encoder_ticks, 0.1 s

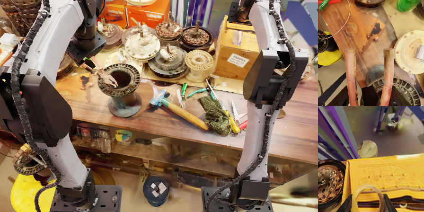R joints -3 134 138 -46 7 7, 619 -291 217, 72 -17 -68, -23 -97 0, 40. L joints -6 102 108 -83 -19 -57, 369 245 236, 26 30 -92, 79 -61 2, 55. Camera -102 11 686, 55 0 -84, 1 -100 1
2008,3577,3616,1520,2127,2125,40,1976,3205,3276,1107,1832,1404,55

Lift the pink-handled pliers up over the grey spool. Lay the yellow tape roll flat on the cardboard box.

2004,3646,3721,1487,2145,2137,0,1971,3205,3289,1099,1817,1403,14
